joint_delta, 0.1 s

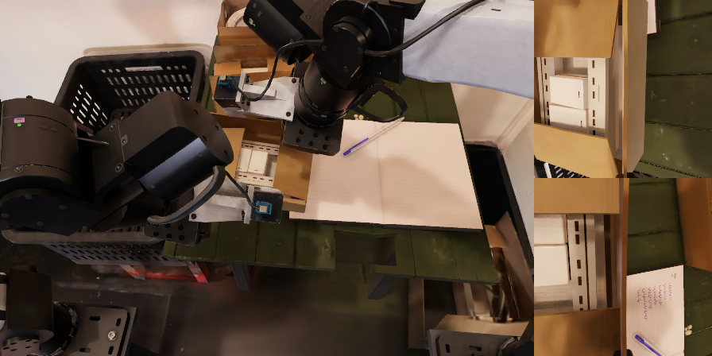R joints 52 97 82 -54 9 -35, 259 -17 147, 33 19 -93, 94 -11 31, 1. L joints -67 64 48 -46 -21 38, 161 89 139, 51 -26 -82, -84 9 -54, 2. Camera -65 -11 550, 52 7 -85, 8 -100 -4

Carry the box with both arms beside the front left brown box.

R437473474520470416499 L511593560560500514498
